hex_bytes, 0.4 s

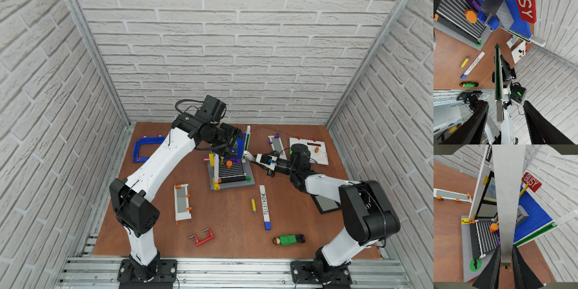R 164 732 503, -85 27 46, 28 -51 81, 16. L 81 591 463, 69 70 21, 41 -61 68, 55. Camera 897, 1 78 62, 100 -1 0

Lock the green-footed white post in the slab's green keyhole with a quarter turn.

82B75163BB1A8CB96AFFF72C84E7A3747861BB4020
